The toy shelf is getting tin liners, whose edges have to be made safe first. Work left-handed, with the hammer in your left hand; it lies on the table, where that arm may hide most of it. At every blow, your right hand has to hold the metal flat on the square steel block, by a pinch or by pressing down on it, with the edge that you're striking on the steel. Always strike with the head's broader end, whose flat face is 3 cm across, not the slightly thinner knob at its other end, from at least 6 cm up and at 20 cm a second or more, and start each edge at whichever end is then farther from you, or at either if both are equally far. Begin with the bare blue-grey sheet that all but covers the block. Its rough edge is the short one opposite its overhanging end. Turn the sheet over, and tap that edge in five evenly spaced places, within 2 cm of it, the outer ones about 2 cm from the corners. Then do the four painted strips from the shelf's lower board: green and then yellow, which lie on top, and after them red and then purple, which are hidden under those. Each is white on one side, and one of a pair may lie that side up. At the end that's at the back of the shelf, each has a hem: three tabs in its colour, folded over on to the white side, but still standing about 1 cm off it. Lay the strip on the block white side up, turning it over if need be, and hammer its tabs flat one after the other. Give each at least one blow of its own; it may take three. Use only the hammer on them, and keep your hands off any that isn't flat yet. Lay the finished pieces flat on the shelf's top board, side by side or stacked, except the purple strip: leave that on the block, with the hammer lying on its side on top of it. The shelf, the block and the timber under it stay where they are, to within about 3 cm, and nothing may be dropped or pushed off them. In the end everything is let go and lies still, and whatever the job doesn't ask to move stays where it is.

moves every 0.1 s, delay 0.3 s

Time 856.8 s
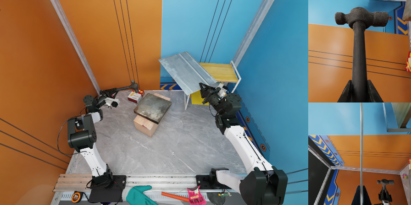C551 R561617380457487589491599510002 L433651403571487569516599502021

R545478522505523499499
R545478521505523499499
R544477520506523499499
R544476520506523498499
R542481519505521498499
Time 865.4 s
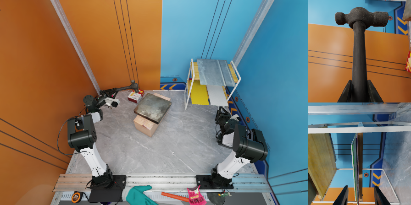C551 R611679382509502600499600498037 L433651403571487569516599502021

hold
hold
hold
hold
hold
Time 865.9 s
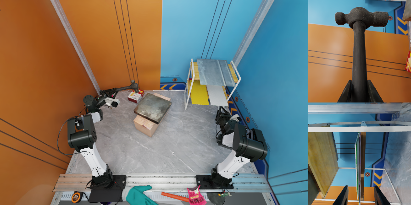C551 R611678382509499600500600501037 L433651403571487569516599502021

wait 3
R502500509
R504499519501500500500
R505497528503501500500
R506493532504501500500
R504491523504501500500
R502489517504501500500
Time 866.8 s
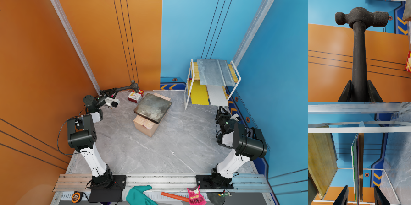C551 R612680384509500600500600500037 L433651403571487569516599502021

R502490514503502500500
R501491512502501500464
R501492509502501500464
R501496506500501500485
R501502504
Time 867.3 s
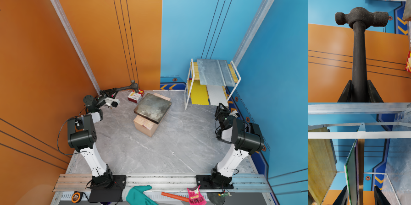C551 R614679391508497600500600503026 L433651403571487569516599502021

R500501505
R500501505
R500494504502501500499
R499488503506501500499
R496482502510501499499
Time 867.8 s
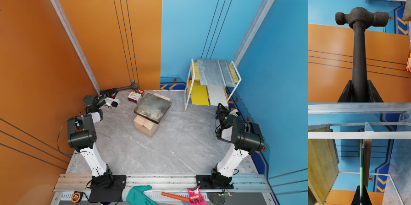C551 R614677392508495600500600505003 L433651403571487569516599502021

R493476502513501499499
R493476502512500499499
R495476501511499499499
R496476500510499499499
R497476500510498499499
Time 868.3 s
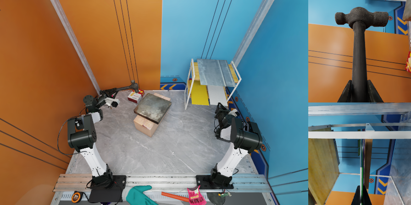C551 R613677393511493599500600507003 L433651403571487569516599502021

R496476500510498499499
R496476500510498499499
R497477499509499498499
R497478499509499498499
R499479498508499497499
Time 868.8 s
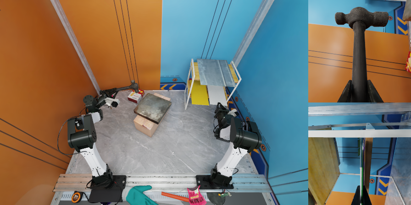C551 R613677393511492599500600508003 L433651403571487569516599502021

R500479498508500497499
R500480498508500497499
R500481497507500497499
R500482497507500497499
R500482497507500497499
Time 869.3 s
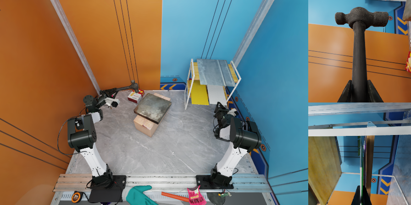C551 R612676394510491599498600509003 L433651403571487569516599502021

R500482497507500497499
R499482497507500497499
R499482497507500497499
R499483497507500497499
R499482497507500497499
R499483497507500497499
R499483497507500497499
R500483497507500497499
R499483497507500497499
R499483498507500498499
R499484498507500498499
R499485498507500498499
R500485498507500498499
R500485498507500498499
R495482484503500498499
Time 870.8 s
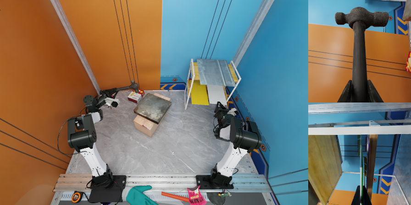C551 R612675394510491599499600510002 L433651403571487569516599502021

R491478470500500499499
R487478458496500499499
R487490456490500500499
R490512460481499503499
R493534463473499505499
R494539464470499506499
R493538464470498506499
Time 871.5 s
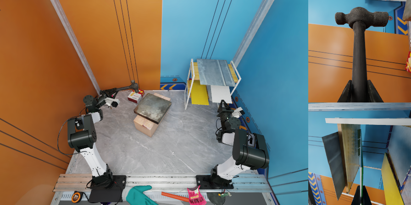C551 R607656381508478597505597522003 L433651403571487569516599502021

R493537465469497506499
R493537464469496506499
R492535465469495507499
R491533466469495508499
R484531470469493509499
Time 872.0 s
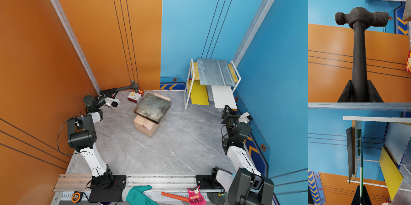C551 R604648364507490599506599510003 L433651403571487569516599502021

R476531471470492509499
R466532476471490509499
R461535481473490510499
R457538486474490510499
R457536488475492509499
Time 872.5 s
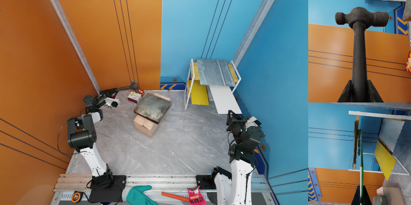C551 R599641350503503600509600497003 L433651403571487569516599502021

R462535490476495508499
R466531491478497506499
R468529494483495505499
R469528498487493504499
R468530504491490503499
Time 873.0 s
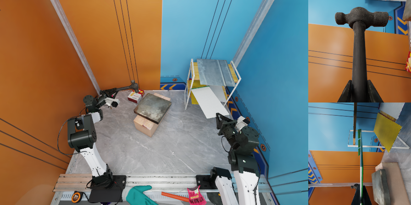C551 R578639344482512598508599490003 L433651403571487569516599502021

R465532509494488503499
R463538515496487503499
R463541519496487503499
R462541521496487503499
R461538520498486504499
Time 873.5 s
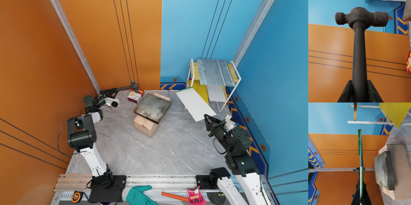C551 R562639342464509593506600493003 L433651403571487569516599502021

R459533518499485504499
R458531516501484505499
R458528515502484505499
R458529514502484504499
R460529513502486504499
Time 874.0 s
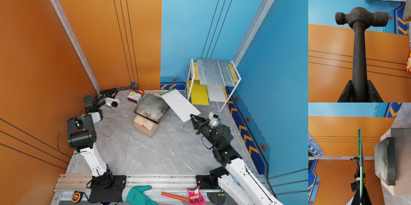C551 R547649350447505585503600496003 L433651403571487569516599502021

R462530513503487504499
R468537514501490503499
R474540513499493502499
R484532508498496501499
R489530505496498500499
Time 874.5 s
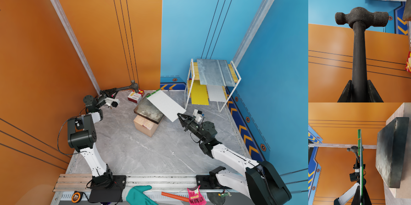C551 R531658358432497574499600503003 L433651403571487569516599502021

R492529504495499499499
R492535505492499497499
R493541505489499495499
R494540505489500495499
R495537504489500494499
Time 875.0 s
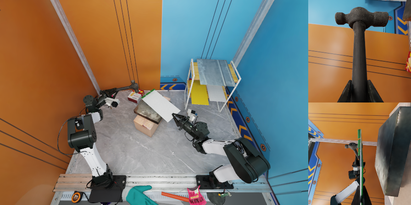C551 R525664361429491570496600508003 L433651403571487569516599502021

R496536502489500494499
R498536502488500493499
R499538502488500492499
R498541502487500492499
R498541502486500492499
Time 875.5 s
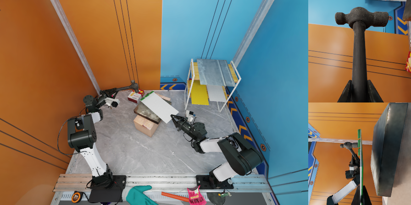C551 R524668362428493569497600506003 L433651403571487569516599502021

R499540503486501492499
R499538502487501492499
R499538502487500493499
R499537502487500493499
R499537502487500493499
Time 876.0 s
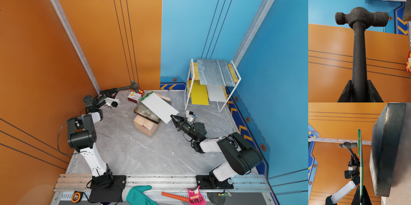C551 R523669362428494569498600506003 L433651403571487569516599502021

R499535501487500493499
R499529501489500494499
R500521500492500496499
R500514500495500497499
R500509499497500498499
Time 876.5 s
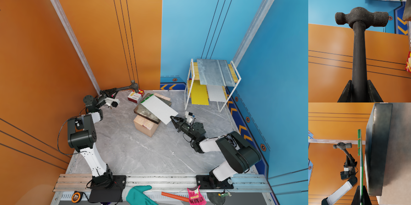C551 R523674362428501569501600500003 L433651403571487569516599502021

R500509499497500498499
R500509499497500498499
R500509499497500498499
R500509499497500498499
R500508500497500498499
R500508499497500498499
R500508499497500498499
R500508500497500499499
R500508500497500499499
R500508499497500499499
R500507499497500499499
R500507500
R500507500
R500507500
R501507500
R501507500
R500507499
R500506499
R501506500
R501506499
R500506499
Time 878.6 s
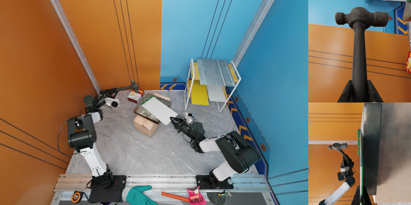C551 R523676362428504569502600497003 L433651403571487569516599502021

R500506499
R500505499
R500505500
R501505500
R500505499
R500505499
R500505499
R500504499
R500504500
R500503500 L514499504498504496490
R500503500 L528499508496508491490
R500503500 L540498512495512487490
R501503500 L545497515494513485490
R501502500 L542494515494512484490
R500502499 L538491514494510484490
R500502499 L535488516495509483490
R501502500 L534488517494508482490
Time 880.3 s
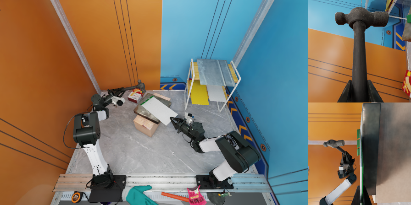C551 R523677362428504569502600496003 L447652406578484560526596492021

R501502500 L520505515496503494490
R500502499 L506523511499498506490
R500502500 L496537509501495517490
L490550510502493523490
L491558508501494527490
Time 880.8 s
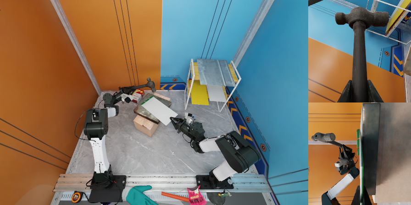C551 R523677362428504569502600496003 L464652409585477547535592482021

L493560503501495529490
L496557498502498531490
L497556494504499533490
L496548496498500520490
L494540497491500506490
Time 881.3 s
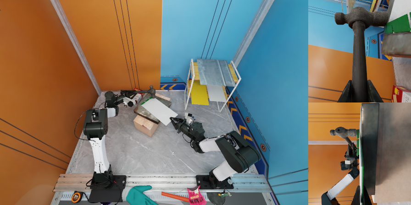C551 R523677362428505569503600496003 L463665412586495551512599489021

L491542499486499499490
L492527498486500493490
L493511498487501487490
L493506497489502487490
L496488496493503484490
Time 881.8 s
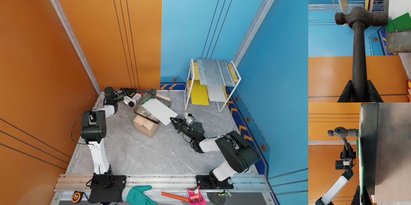C551 R523677362428505569503600496003 L464661411586500551500600500021

L498468493498504482490
L500466491501505484490
L501458491502504483490
L501455493502504482490
L501462496501502484490
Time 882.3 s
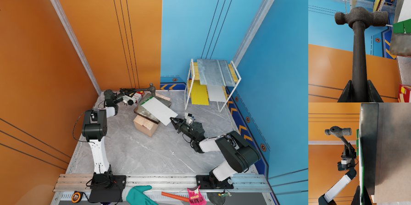C551 R523677362428505569503600496003 L462660412584491553517598489021

L499487499503500497490
L498514502504498510490
L498536504503497519490
L498549504502497525490
L499555501501497528490
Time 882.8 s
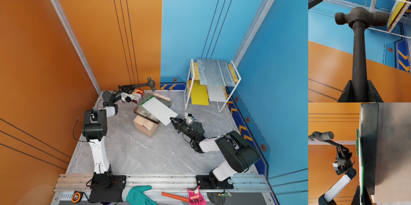C551 R523677362428505569503600496003 L463649410585479549529595491021

L498556498501498530490
L498552494503499531490
L498550491505500533490
L496542494499501520490
L493533496493500506490
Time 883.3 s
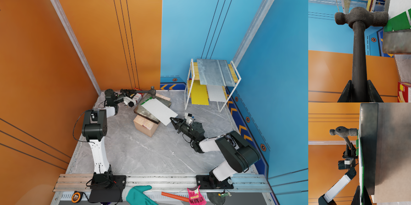C551 R523677362428505569503600495003 L464664412586499552504600495021

L490536497488499500490
L491521497488500493490
L492505496489501487490
L492501496491502487490
L495482494495504484490
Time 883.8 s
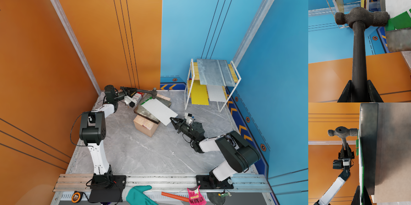C551 R523677362428505569503600495003 L466659410586504551491599507021

L500465491500506481490
L503463488502507484490
L505458487504507483490
L505455488503506482490
L504463490503505485490
